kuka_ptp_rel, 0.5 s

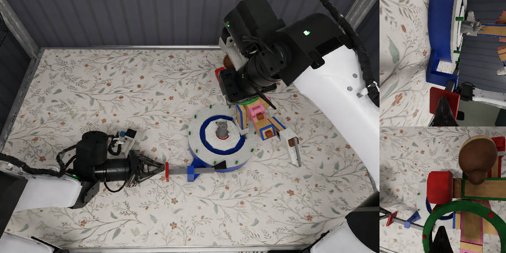R joints 32 101 112 -77 5 11, 345 -107 261, 40 14 -91, 34 -94 0, 0. L joints -21 94 20 39 54 -60, 237 69 65, 17 -93 -33, 5 -33 94, 0. Camera 3 4 709, 49 -2 -87, -1 -100 2

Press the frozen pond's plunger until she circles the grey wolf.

L: PTP_REL {A1 6.70, A2 -2.44, A3 0.27, A4 -9.86, A5 5.09, A6 8.33}
